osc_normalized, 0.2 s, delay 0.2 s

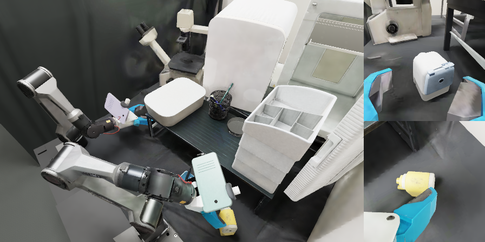R 171 -400 116, 50 -35 -79, -61 -79 -3, 122. L 338 144 52, 96 -5 -29, -6 -100 -2, 86. Camera -99 -497 789, 51 47 -72, 68 -73 0

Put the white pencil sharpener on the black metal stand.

[0.000, 0.000, 0.000, 0.000, 0.000, 0.000, -1.00, 0.083, -0.007, -0.020, -0.006, -0.005, 0.008, -0.39]
